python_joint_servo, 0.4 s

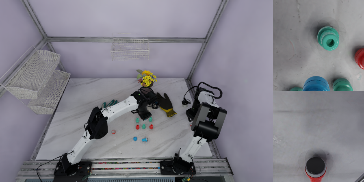R joints -24 106 78 -67 9 -50, 280 -454 73, -13 -9 -99, 44 -90 3, 50. L joints -55 140 131 -72 2 6, 293 -120 81, 9 -17 -98, -88 -48 0, 17. Camera -128 -52 866, 64 -1 -77, -1 -100 1
right.servo_j([-0.428, 1.854, 1.368, -1.171, 0.149, -0.876])
right.gripper.move(0.050)
left.servo_j([-0.956, 2.435, 2.291, -1.249, 0.032, 0.110])
left.gripper.move(0.017)

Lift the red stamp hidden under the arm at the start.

right.servo_j([-0.444, 1.873, 1.384, -1.220, 0.167, -0.882])
left.servo_j([-0.948, 2.432, 2.284, -1.242, 0.031, 0.103])
left.gripper.move(0.000)
